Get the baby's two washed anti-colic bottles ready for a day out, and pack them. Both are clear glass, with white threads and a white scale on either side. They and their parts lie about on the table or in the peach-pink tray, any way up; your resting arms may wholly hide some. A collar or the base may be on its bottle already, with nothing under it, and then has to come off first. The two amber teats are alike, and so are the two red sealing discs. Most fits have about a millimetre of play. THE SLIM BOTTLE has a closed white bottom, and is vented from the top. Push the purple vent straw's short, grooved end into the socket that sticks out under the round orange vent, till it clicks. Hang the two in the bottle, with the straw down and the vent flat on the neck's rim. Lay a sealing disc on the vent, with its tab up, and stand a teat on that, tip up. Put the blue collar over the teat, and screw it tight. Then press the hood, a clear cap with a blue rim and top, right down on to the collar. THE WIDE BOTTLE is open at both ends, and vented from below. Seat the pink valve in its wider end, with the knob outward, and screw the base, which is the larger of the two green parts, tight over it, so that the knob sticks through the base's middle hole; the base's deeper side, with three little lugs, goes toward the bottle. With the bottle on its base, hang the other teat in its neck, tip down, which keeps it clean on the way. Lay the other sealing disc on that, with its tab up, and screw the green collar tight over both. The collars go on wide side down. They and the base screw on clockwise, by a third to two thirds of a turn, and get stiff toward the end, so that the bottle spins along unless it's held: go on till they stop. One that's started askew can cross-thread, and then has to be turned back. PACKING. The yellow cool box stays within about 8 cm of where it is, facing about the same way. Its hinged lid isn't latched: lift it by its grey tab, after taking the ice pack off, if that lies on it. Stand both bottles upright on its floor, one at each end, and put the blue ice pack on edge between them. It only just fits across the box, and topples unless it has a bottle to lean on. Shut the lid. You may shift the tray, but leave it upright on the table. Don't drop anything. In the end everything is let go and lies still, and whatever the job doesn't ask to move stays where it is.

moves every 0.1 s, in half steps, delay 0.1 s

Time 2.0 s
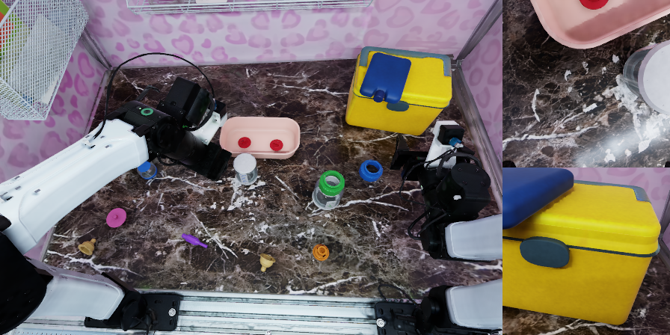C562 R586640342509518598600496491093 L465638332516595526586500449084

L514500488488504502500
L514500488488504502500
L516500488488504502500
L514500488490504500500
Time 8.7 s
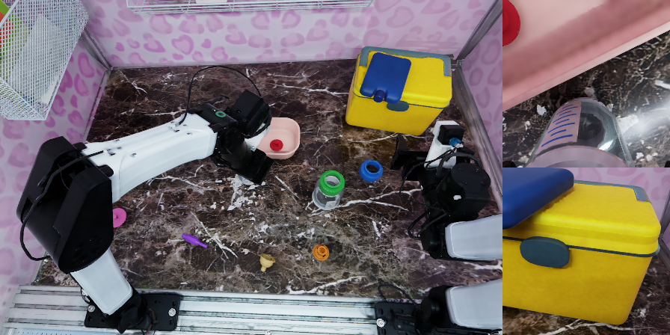C562 R586640342509518598600496491093 L486653335515597518584497446084

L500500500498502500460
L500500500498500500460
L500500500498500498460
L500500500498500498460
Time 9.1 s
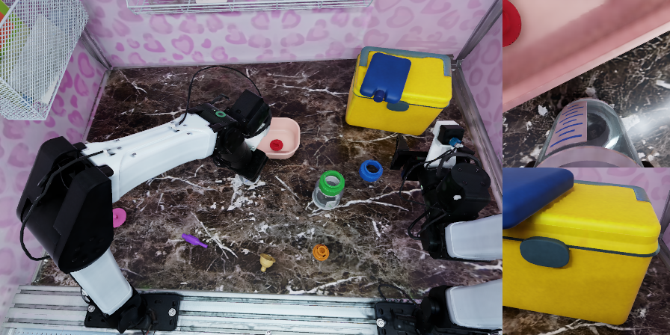C562 R586640342509518598600496491093 L486653335514597518584498446056

L500500500498500500460
hold
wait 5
R476478510502488500491 L500474500
R452458523506474501491 L500448500
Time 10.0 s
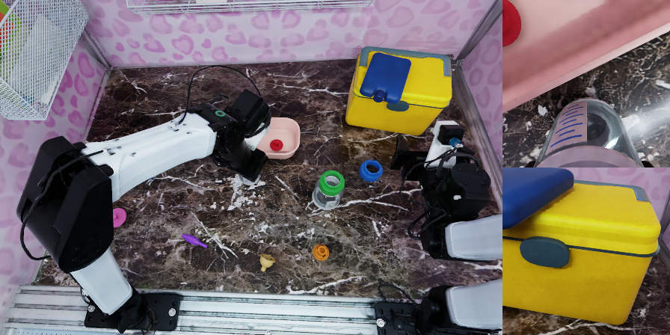C562 R586641342509519598600496492091 L486653335514597517584497446056

R430432529510462502495 L502424500501500496490
R416418531512454500500 L504410501502500490490
R414426519508454499500 L505416497499500484490
R415436511504456499500 L505420493497498479490
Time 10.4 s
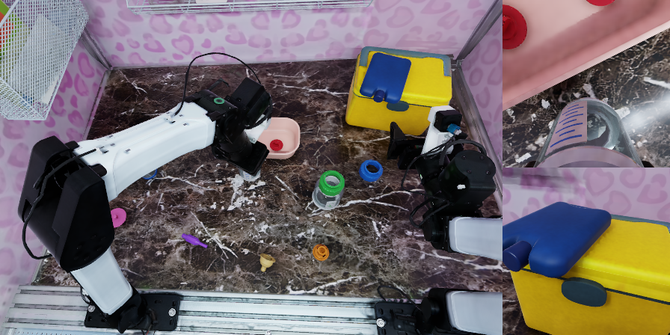C562 R578630347493512599600497507085 L487646336515598515584495446056

R424448504500460500500 L508424491500498476490
R427446498500460500500 L513428492499500469490
R428442492502460498500 L518430491500500464490
R429440489502462498500 L519436493498500459490
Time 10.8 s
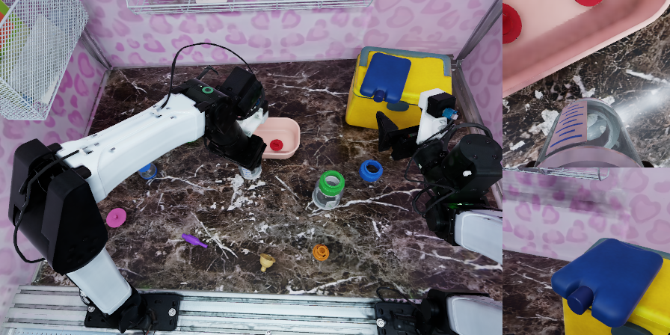C562 R567620348474509596596496526085 L487641335523597510584485448056

R426438482504460499500 L524436492499500457490
R425438478505458497500 L526440490497500453490
R435448477505462497500 L528446490499500457490
R428454470507458497500 L530442491498500451490
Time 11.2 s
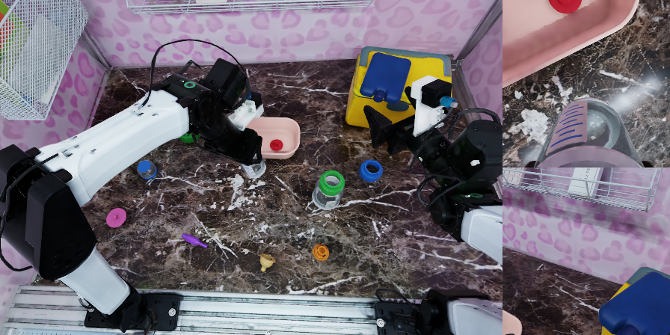C562 R557611347457506590590495543085 L488637334538592505581469450056

R421460465509454497500 L534436491497500445490
R414472458511448498500 L536430492494498438490
R412478455514446498500 L540424492494498436490
R417492452517446497500 L542420491494498434490
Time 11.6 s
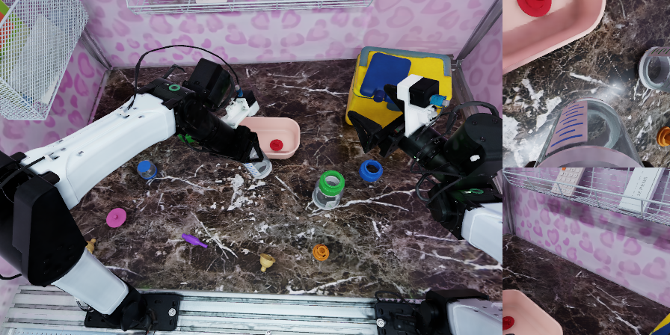C562 R546607343439504579579494562085 L489635333556583500574450455056

R417504450519444497500 L544418489495500432490
R422512443519444497500 L542416489495500432490
R425518435521444497500 L542412489495500430490
R433518428521446497500 L540410490495502430490
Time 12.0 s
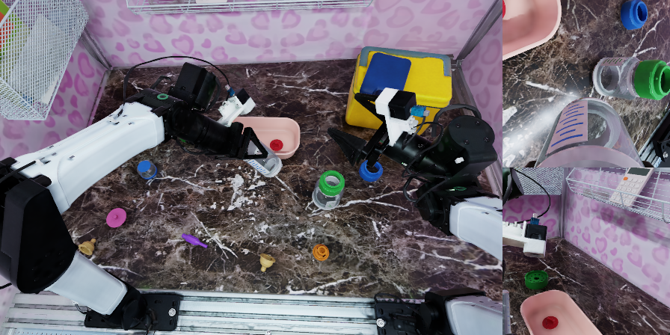C562 R534610337420501560560490580085 L492631331575566496561430463056

R442514430523450498500 L538408490497502433490
R460506445519464497500 L531414495503502446490
R468504450517468497500 L530412493503502444490
R473504455514472498500 L528410492505502444490
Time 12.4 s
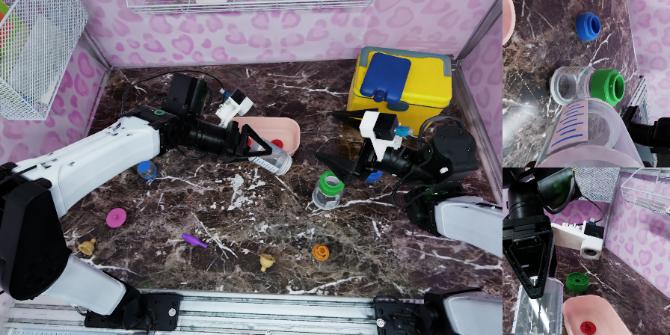C562 R526613330409499541541484590085 L495628330588547495543415471056

R478510462511478498500 L522416491506504450490
R483514469506482499500 L521412493506504450490
R488508474506486499500 L519408493508504451490
R489508478504488499500 L516412490508504451490
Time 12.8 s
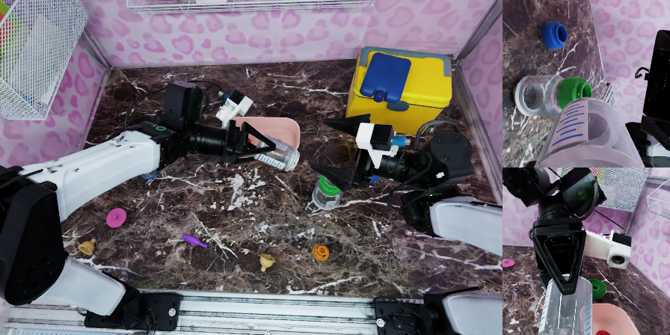C562 R523613325405497531531479593085 L498626330595530495528407477056

R493506483502492498500 L512418490510504461490
R494506487 L511416492512504461490
R495508491 L512420490512504463490
R497506491 L510430485510506463490
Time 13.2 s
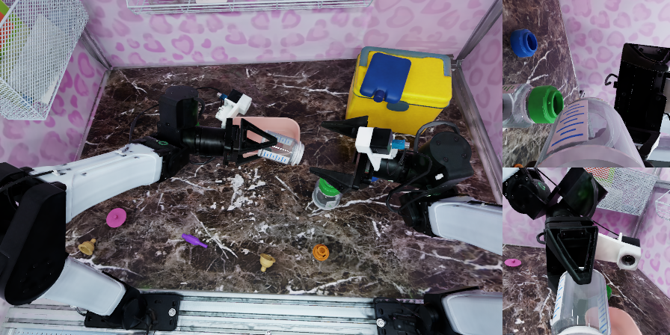C562 R522613324404497528528478593085 L499621330599515497514403481056

R497506493 L510438485511506467490
R497506493 L510444487511506471490
R499504496 L506450487512504478490
L504456486513504484490
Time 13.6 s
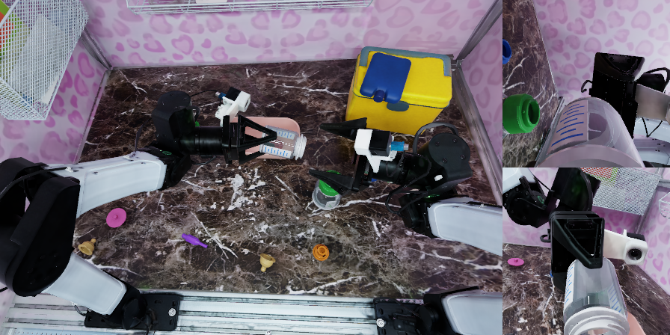C562 R522614323404498527527478594085 L500618331600504497503402482056

L503462484512504488490
L503468484512504490490
L503472484511504492490
L503474484511504492490
